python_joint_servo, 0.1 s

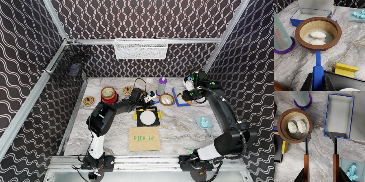R joints 6 87 88 -67 -2 -7, 346 -270 220, 42 7 -91, 20 -98 2, 44. L joints -34 114 69 11 33 20, 381 -60 100, 27 -83 -49, -95 -31 0, 16. Camera -124 53 879, 62 1 -78, 0 -100 -1
right.servo_j([0.098, 1.513, 1.533, -1.164, -0.027, -0.119])
right.gripper.move(0.044)
left.servo_j([-0.590, 1.987, 1.205, 0.186, 0.575, 0.345])
left.gripper.move(0.016)

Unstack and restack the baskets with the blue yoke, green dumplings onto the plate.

right.servo_j([-0.009, 1.405, 1.435, -1.081, -0.055, -0.175])
right.gripper.move(0.043)
left.gripper.move(0.000)
